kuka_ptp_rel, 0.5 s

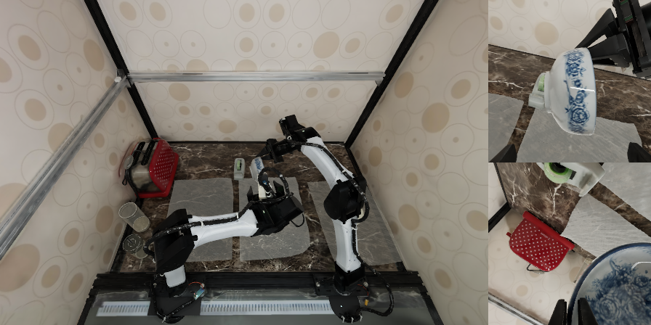R joints 22 125 127 -60 -41 91, 442 -8 220, 11 76 -64, -81 -30 -50, 7. L joints -68 101 75 -24 -67 -57, 295 -14 222, 95 11 -29, 16 -97 16, 87. Camera -124 64 881, 63 -1 -77, -1 -100 0

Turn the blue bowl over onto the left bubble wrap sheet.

R: PTP_REL {A1 -0.02, A2 -0.14, A3 -0.08, A4 -0.07, A5 0.06, A6 -0.11}
R: GRIP(0.0)
L: PTP_REL {A1 7.36, A2 2.57, A3 -2.18, A4 14.74, A5 4.89, A6 9.57}
L: GRIP(88.0)
